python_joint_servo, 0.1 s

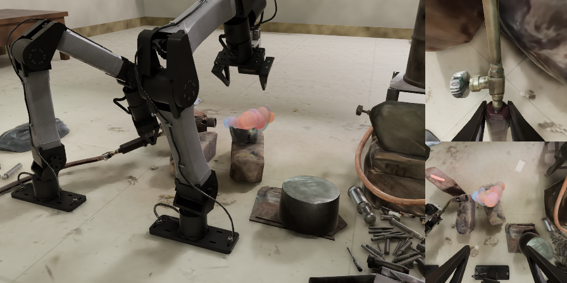R joints -10 70 92 -82 -5 -9, 258 -241 299, 50 0 -87, 0 -100 0, 92. L joints -26 89 59 -38 -6 24, 317 80 76, 36 -5 -93, -71 -66 -24, 35. Camera -675 -532 549, 85 35 -39, 38 -93 0
right.servo_j([-0.180, 1.225, 1.609, -1.426, -0.079, -0.159])
right.gripper.move(0.092)
left.servo_j([-0.461, 1.558, 1.022, -0.668, -0.103, 0.411])
left.gripper.move(0.035)

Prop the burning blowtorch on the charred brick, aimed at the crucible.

left.servo_j([-0.468, 1.606, 0.968, -0.615, -0.102, 0.410])
left.gripper.move(0.000)
